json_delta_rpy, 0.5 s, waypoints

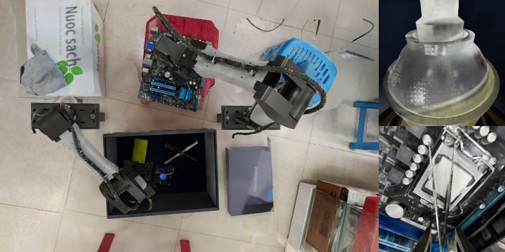R 141 -75 484, -1 -1 -100, 36 -93 1, 29. L -231 118 42, 16 9 -98, 14 98 11, 93. Camera -6 1 1354, -3 -11 -99, 1 -99 11

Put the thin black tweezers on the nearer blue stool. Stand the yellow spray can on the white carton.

{"right": {"position": {"x": 0.8, "y": 1.2, "z": -0.1}, "rotation": {"roll": 0.4, "pitch": -0.2, "yaw": -0.3}, "grip": 0.26}, "left": {"position": {"x": -0.5, "y": -0.4, "z": 0.0}, "rotation": {"roll": -0.1, "pitch": 0.1, "yaw": 0.1}, "grip": 0.96}}
